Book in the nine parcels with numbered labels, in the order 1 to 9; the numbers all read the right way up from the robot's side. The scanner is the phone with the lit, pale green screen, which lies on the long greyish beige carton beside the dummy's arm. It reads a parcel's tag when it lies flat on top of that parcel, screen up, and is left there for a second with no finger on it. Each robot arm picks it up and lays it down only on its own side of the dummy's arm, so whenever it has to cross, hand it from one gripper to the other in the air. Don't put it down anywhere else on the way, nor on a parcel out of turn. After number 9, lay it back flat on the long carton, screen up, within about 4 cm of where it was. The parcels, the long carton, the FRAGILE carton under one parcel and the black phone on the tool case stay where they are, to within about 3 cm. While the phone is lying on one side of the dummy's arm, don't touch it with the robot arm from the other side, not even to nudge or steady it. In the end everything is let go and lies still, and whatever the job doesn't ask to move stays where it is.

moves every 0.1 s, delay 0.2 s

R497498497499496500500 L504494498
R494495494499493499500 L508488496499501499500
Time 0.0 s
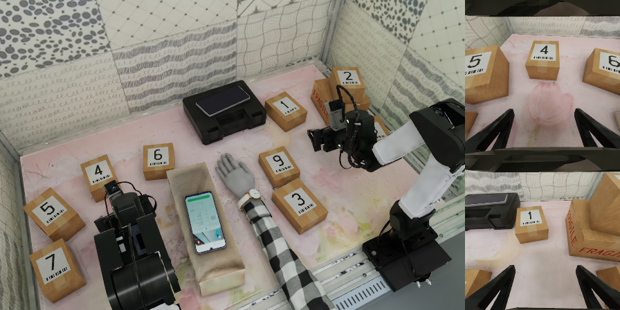C552 R573713444465545582592499539092 L428717374449552568581503558092

R484489485497483498500 L519472491499503498500
R477482478496474497500 L529457488499505498500
R468477470494463496500 L544447481496507496500
R461475465493455494500 L554448474492508495500
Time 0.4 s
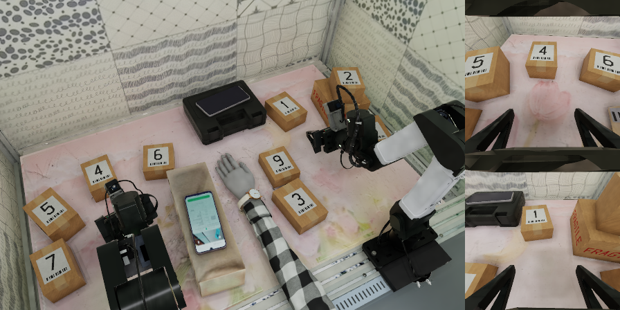C552 R571711440457547577587500549092 L432710372451552570583502556092

R457478457491450491500 L564462466488509493500
R457482450490448490500 L570477459484510493500
R459484445490447488500 L572499452480509493500
R462484441491446488500 L570508449479508495500
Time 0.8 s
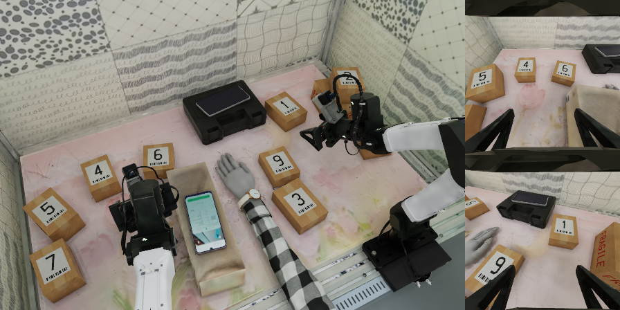C552 R559700434433552552560497580092 L454690367465552578591499542092

R462485439491445487500 L560511451482505497500
R464488437491446487500 L549508456486501498500
R470491439492450487500 L532506464490497500500
R476491441493454488500 L522504473494495500500
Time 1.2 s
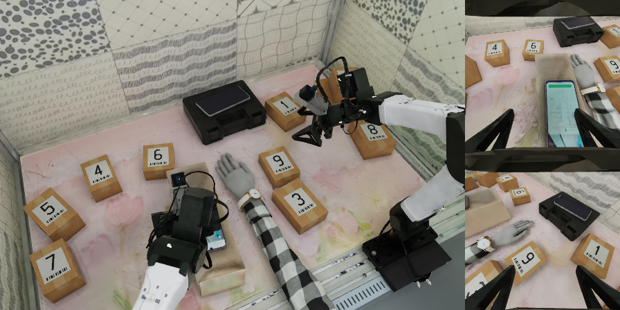C552 R545691424423562514514494599092 L481692355483568572597500522092

R484492448493461490500 L510502482497493501500
R490493455494467491500 L503501488499493501500
R497496464494476493500 L497495495501493501500
R500496470494482495500 L495491499502494500500
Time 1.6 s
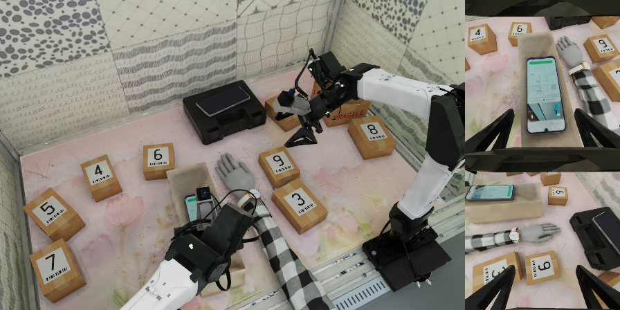C552 R535687413430570484473495596092 L490696347485573567598502521092

R503498477493489497500 L494490501503495501500
R503499483493493498500 L495489502503496501500
R502499486494495499500 L495490502503497501500
R501498489494496499500 L496490502503498501500
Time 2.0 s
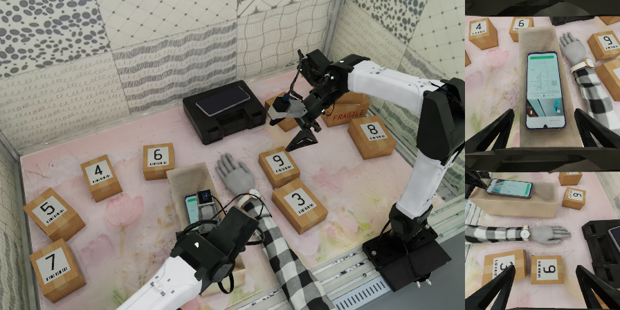C552 R535686409435572476461496592092 L489696346483574566597502524092

R500497490495497500500 L496492502503498501500
R499497490495497500500 L497495501
R500498491495498500500 L498497500
R500499493496498500500 L499498500
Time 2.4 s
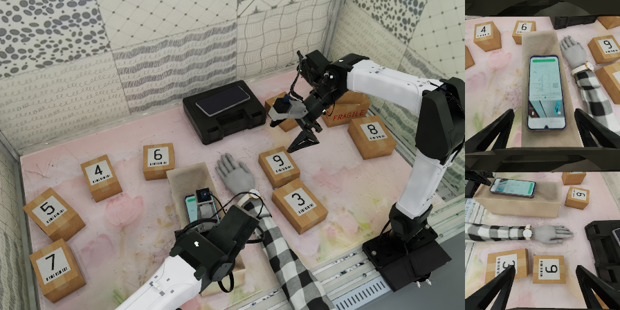C552 R535686408436572474460498591092 L489694347481572567597502525092

R500499496
hold
hold
hold
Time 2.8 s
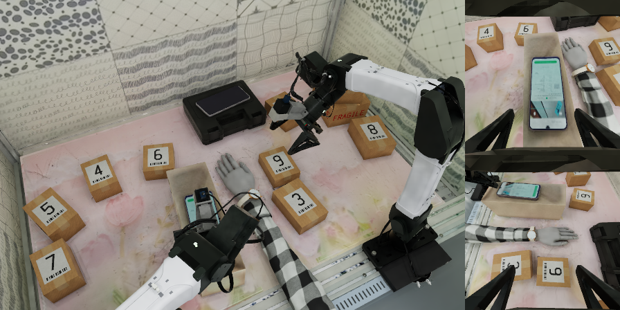C552 R535686406437571470458501591092 L488694347480571567597502526092

hold
L504505500
L506510501499499500500
L506518501
L504524501
L501527500
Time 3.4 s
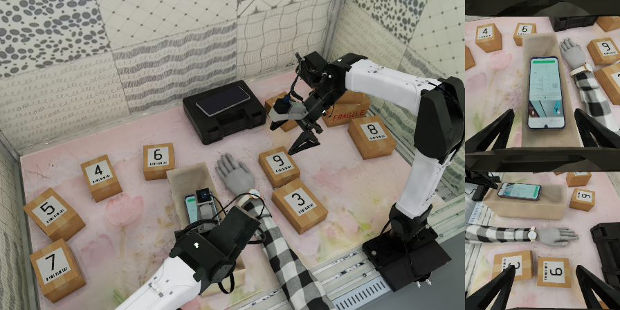C552 R535685406437571470458501591092 L490694347481571568597501526092

L500525500
L500518501
L501514501
L500511500
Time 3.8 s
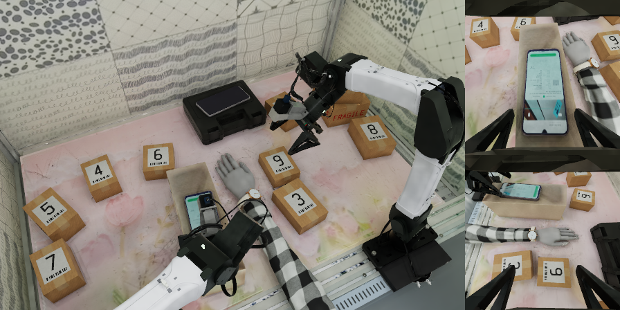C552 R535685406436571470458501591092 L490700347480572567596502526092

L499511500
L498510499
L498510498
L498510498
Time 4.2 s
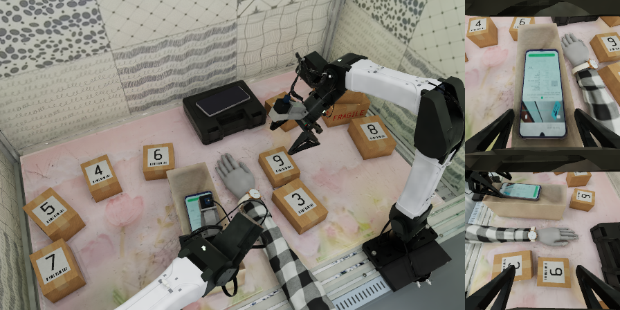C552 R535685406436571470458501591092 L491701348481571568596501526092

L497510498
L498508498
L499504499
hold
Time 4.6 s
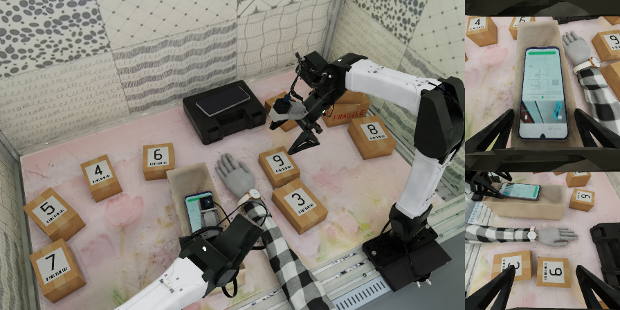C552 R535685406436571470458501591092 L490703347480572567596502526092

hold
hold
hold
L499501500500500500460
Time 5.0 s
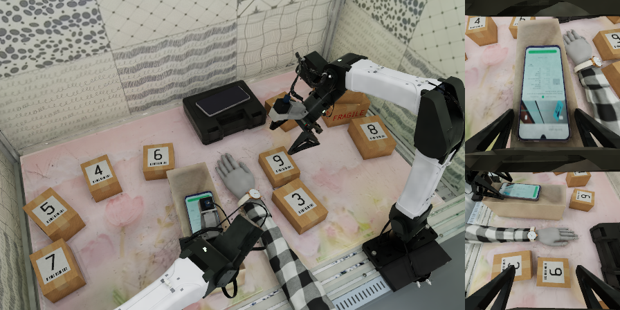C552 R535685406436571470458501591092 L490703347480572567596502527092

L499501500500500500460
L500500500500500500460
L501500500500500500460
L501500500500500500460
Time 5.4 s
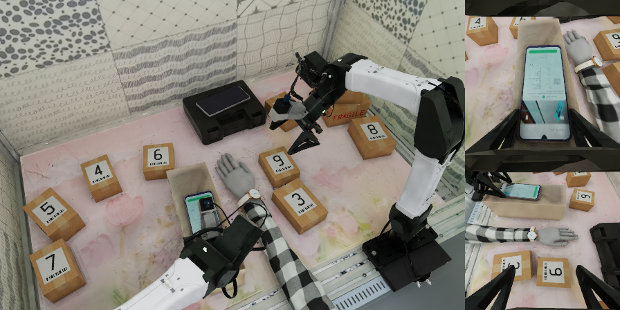C552 R535685406436571470458501591092 L490703347480572567596502527074

L500493500
L500486500
L501470505500505500490
L503455510500509500490
L508451524502521498490
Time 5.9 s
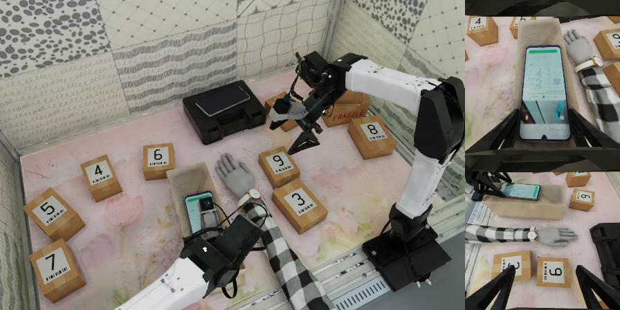C552 R535685406436571470458501591092 L490702347479572566596504526074

L512453535503531498490
L517467543503543498490
L527473550504553498490
L535475558506560496490
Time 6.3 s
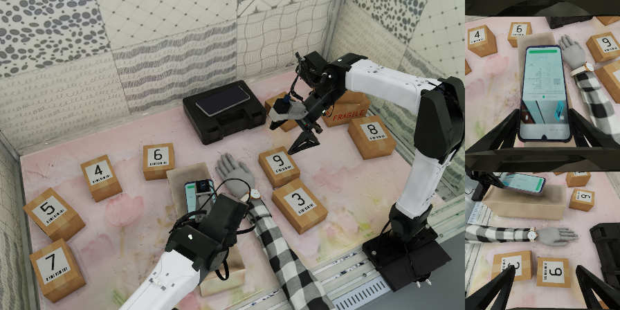C552 R535685406436571470458501591092 L487694353489576564599504512074

L541472562510564494490
L542469564514566492490
L542467563516566491490
L539469555516561491490
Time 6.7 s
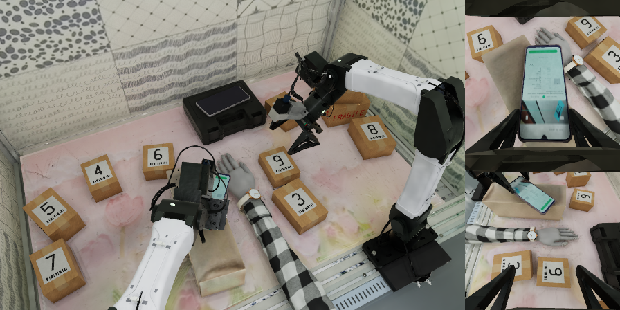C552 R535685406436571470458501591092 L489697368520583552594499467075

L535469548516556491490
L530471535514548491490
L526474525511541490490
L522477514509531490490
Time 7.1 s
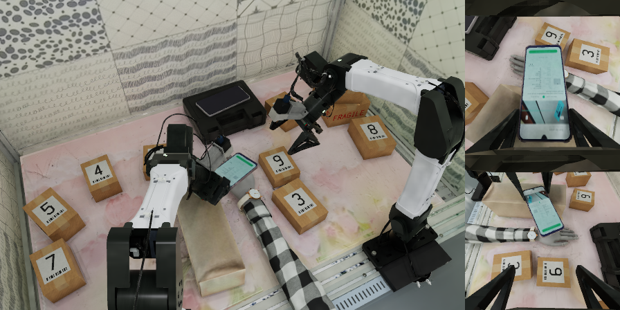C552 R535685406436571470458501591092 L495696385546580539568497426075

L519479507507524490490
L516479502506517491490
L515478501506512490490
L513478502506508490490
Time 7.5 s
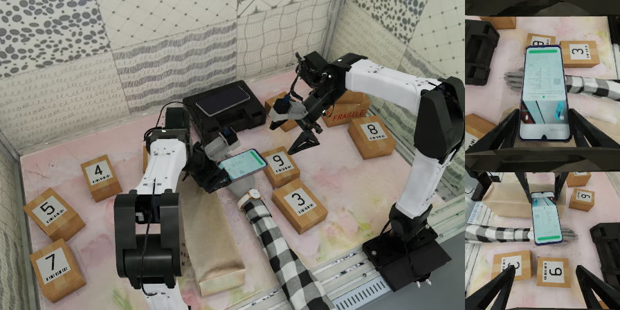C552 R535685406436571470458501591092 L498696388554579529550497413074

L513479503505507490490
L512479503505506490490
L512479504505505490490
L512480504505505490490
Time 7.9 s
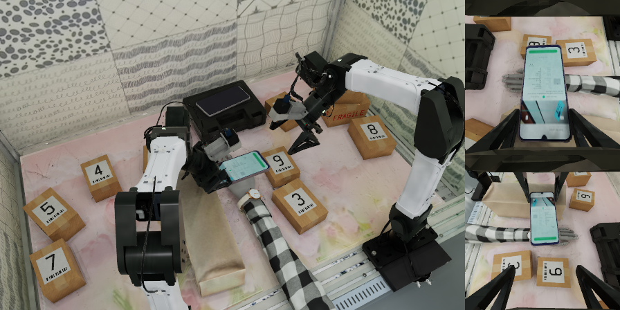C552 R535685406436571470458501591092 L498695388555579527547498412074

L511485502504504492490
L509490500502503493490
L506494499501502495490
L504496500501501497490
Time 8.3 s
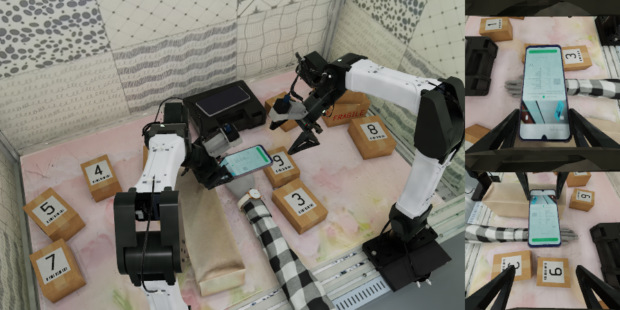C552 R535685406436571470458501591092 L500691389560574528544499410074

L502498500
hold
hold
hold
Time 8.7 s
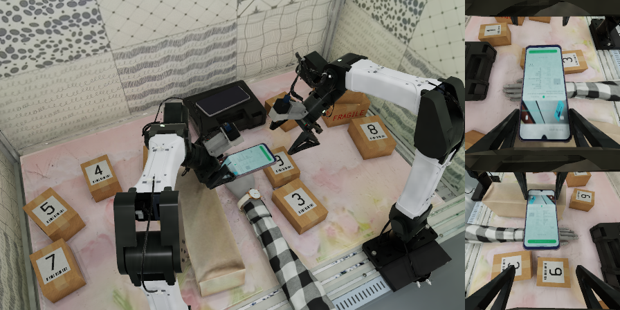C552 R535685406436571470458501591092 L501691389563572528543497410074

R495504496
R489508492
R476513485
R467518479
R466516481
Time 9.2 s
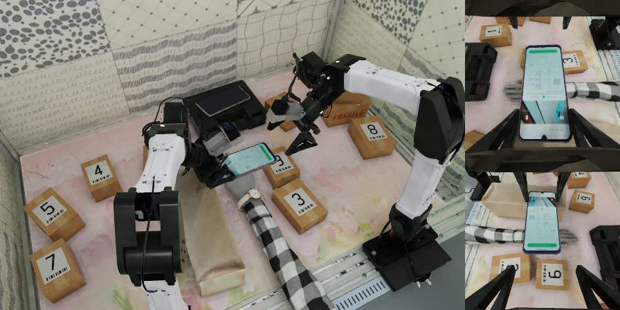C552 R531686404436571470456499590092 L501690389563572528543498410074

R468513487499504499500
R477511495499505499500
R485511499499505498500
R493509501499504498500
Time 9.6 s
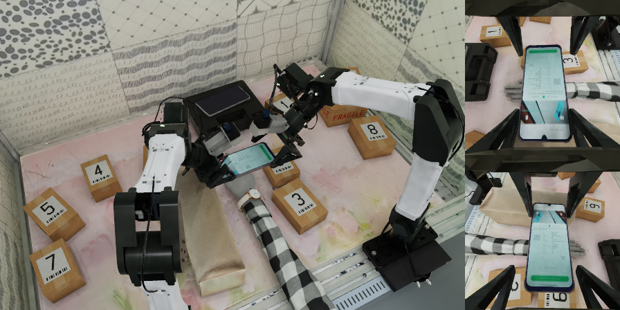C552 R521689397437571468455500589092 L501690389563572529543498410074

R497508502499503498500
R500507502498502499500
R500507501
R500507501
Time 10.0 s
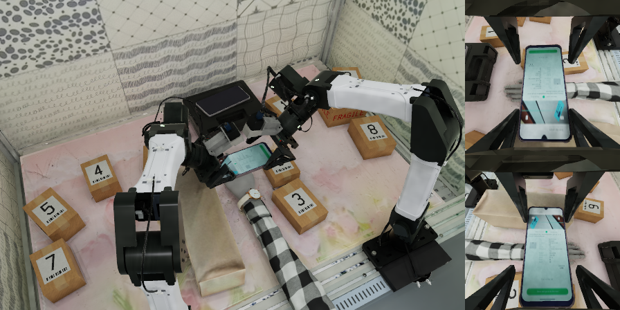C552 R519689397437571470457500590092 L501690389563572529543498410074

R500506501
R501506500
R502505500
R502503499
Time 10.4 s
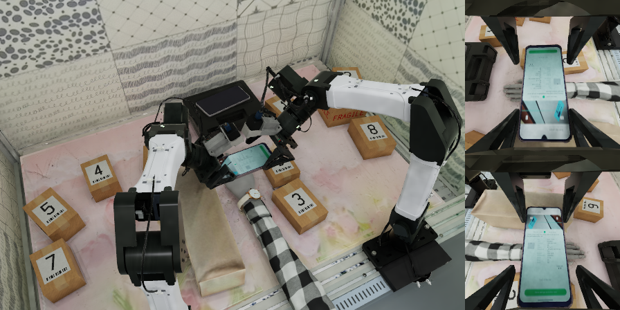C552 R519690397437571470457500590092 L501691389563572528543498410074

hold
hold
hold
hold
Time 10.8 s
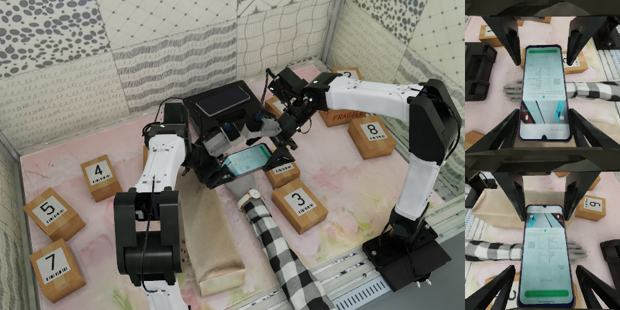C552 R519691397437572470458501591092 L501691389563572529543498410074

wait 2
R500500499500500500460
R500500499500500500460
R500500500500500500460
R500499500500500500460
R500499500500500500460
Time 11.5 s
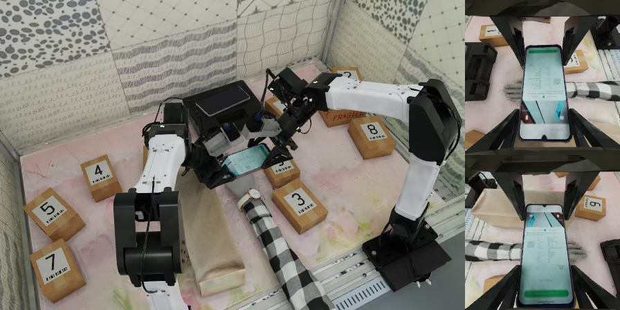C552 R519691397437572470458501591074 L501691389563572528543498410074

R500499500500500500460
L500500501500500500518
L500499501500500500518
L500500501500500500516
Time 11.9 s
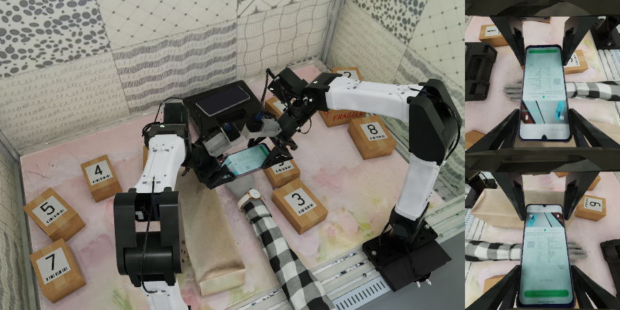C552 R519691397437572470458501591074 L501691389563572528543498410075

R499498501
R498497501 L500503499
R498497501 L500503499
R498498501 L492500495
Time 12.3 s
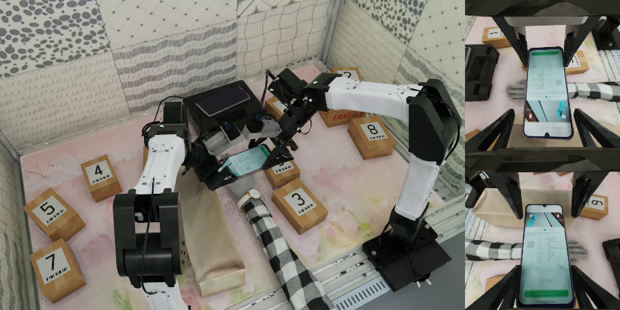C552 R519692396438572469458503591074 L501690389563572530543500410091

R499498502 L484497491
R500493506501502501490 L471493485
R502488509501505501490 L462489480
R507478520501512501490 L469487480
R513468532502519501490 L479489482501504499500
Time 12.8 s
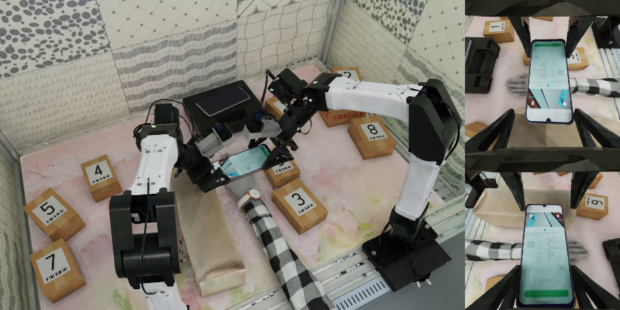C552 R520692397438572469459503591074 L493690387562573530546497411091

R520467548503528502490 L493493486501505499500
R525467558504534503490 L501496490500505498500
R526477563505539504490 L503497493500504498500
R527490565504541503490 L504496495500503499500
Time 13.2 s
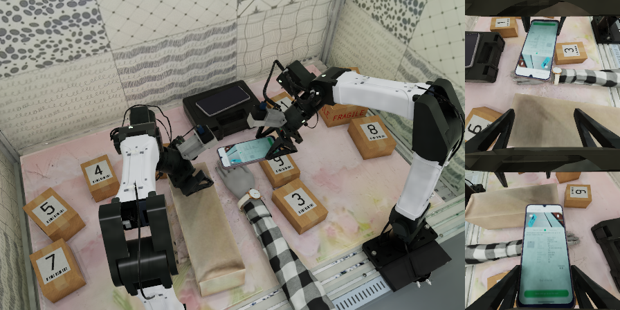C552 R525688408434573484481505598074 L486688384562573530546498411091

R528502565503541502490 L503496496
R527503569504542502490 L503496497
R527501572506543502490 L502497498
R526500574508543503490 L502498498
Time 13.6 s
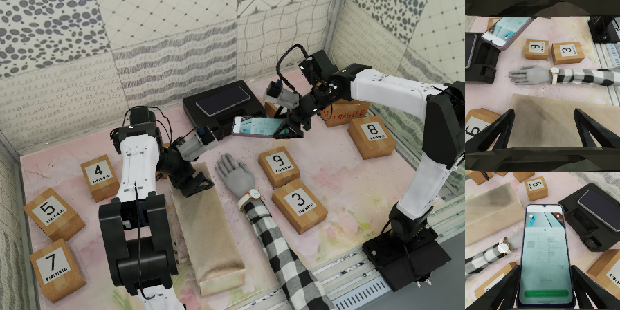C552 R536691426435575510522506597074 L487687383562573529544497410091

R526503575508543503490 L501498499
R528509576507544502490
R527515572507541501490
R526516567507538501490
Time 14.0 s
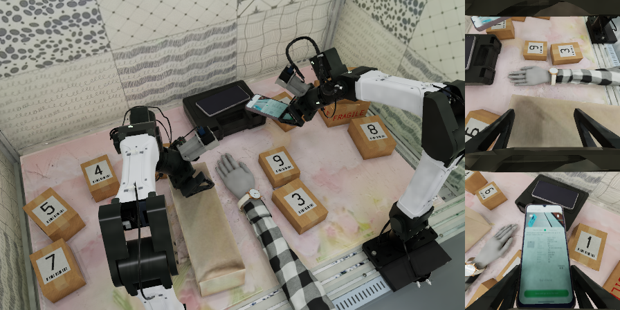C552 R545695445445575536559504581074 L487687382563572528543497410091

R521511557508532501490
R518507550509527502490
R512498540510520502490
R507492534511515503490
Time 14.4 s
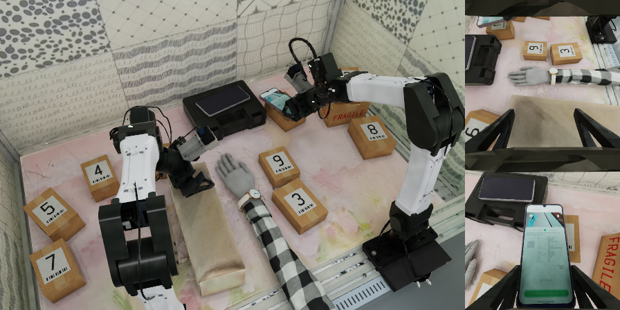C552 R552706457461578549581504559074 L487687382563572528543497410091

R504486527511510502490
R502484523511507502490
R501484519510505501490
R501485518509504501490
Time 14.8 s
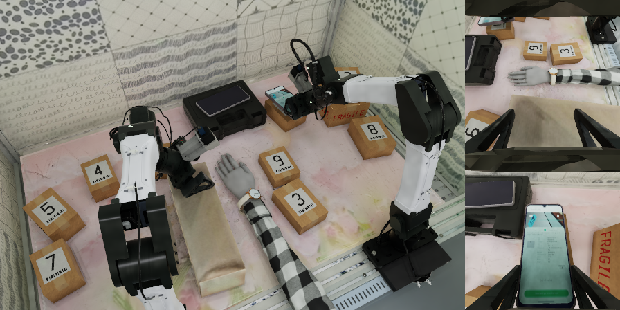C552 R553708461465577553586503551074 L487687382563572528543497410091

R501486517508503501490
R501486516508503501490
R501487515508503501490
R500488512506502501490
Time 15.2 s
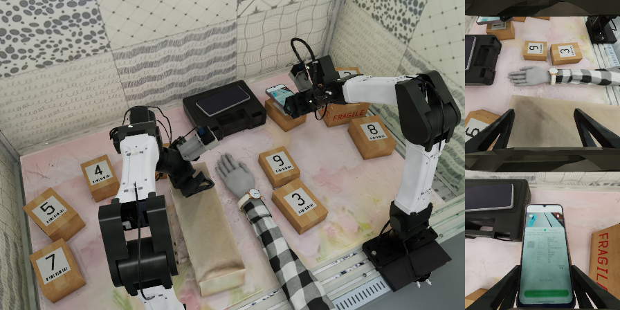C552 R554707463466576556587502550074 L487687382563572528543497410091

R499491508504501501490
R499494505
R499496503
R499498501
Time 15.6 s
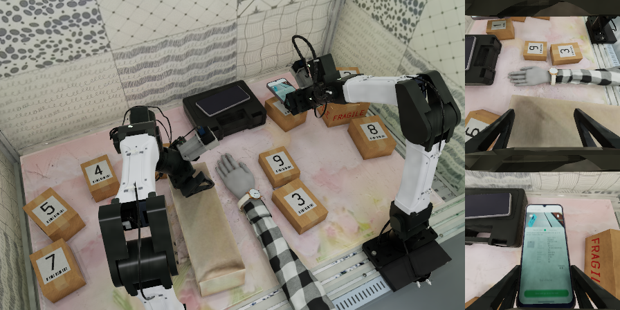C552 R554705465467573560588500548074 L487687382563572528543497410091

hold
hold
hold
hold
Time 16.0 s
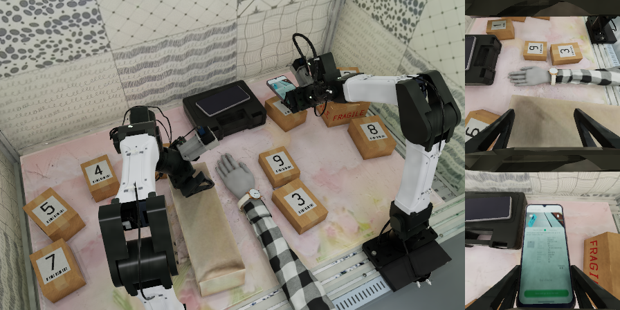C552 R554704466466572560588500548074 L487687382563572528543497410091

R500508499
R500515499
R500523499
R501531497
R502532495
R502531494
R502522496
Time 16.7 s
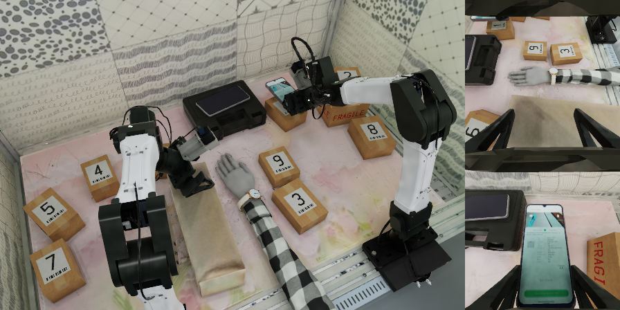C552 R553710467466572561588500548074 L487687382563572528543497410091

R501514496
R501509496
R502508495
R502509494
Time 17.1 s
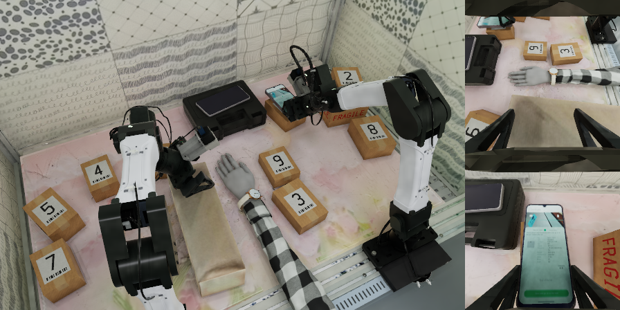C552 R553714467466572561588500548074 L487687382563572528543497410091

R503510493
R503509493498500499519
R501505496499500499519
R500502498500500500517
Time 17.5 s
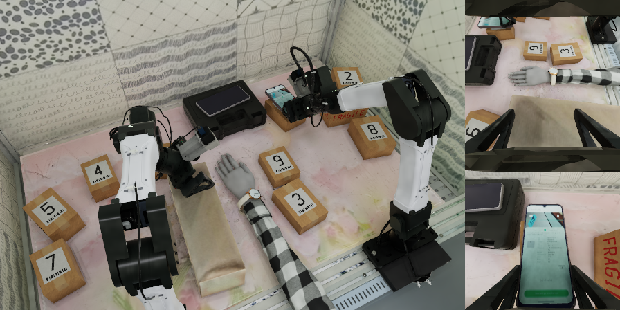C552 R554715466466572560588500548075 L487687382563572528543498410091

R501504496
R503507494497500498500
R503507493497500498500
R503506494497500498500
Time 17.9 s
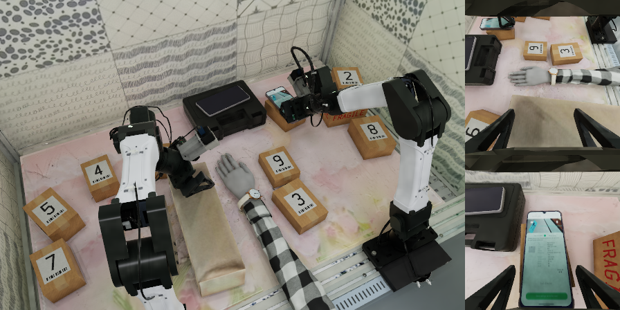C552 R553714467465570563588500548091 L487687382563572528543498410091

R503504495497500498500
R502501497
R501500498
hold
